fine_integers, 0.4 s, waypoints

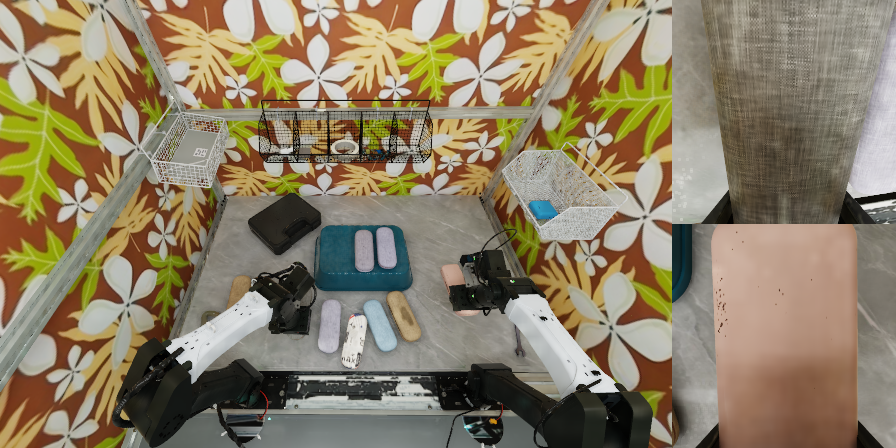R 227 -300 101, 35 -1 -94, 5 -100 2, 67. L 154 184 67, 6 -10 -99, -6 -99 10, 56. Camera -117 63 864, 64 1 -77, 0 -100 -1
22700,-30028,10061,30752,784,5587,6704,15438,18399,6745,30386,-899,924,5593

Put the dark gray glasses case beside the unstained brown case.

23760,-29586,10653,30910,856,6304,5124,18382,23525,6009,30777,-883,1301,4015
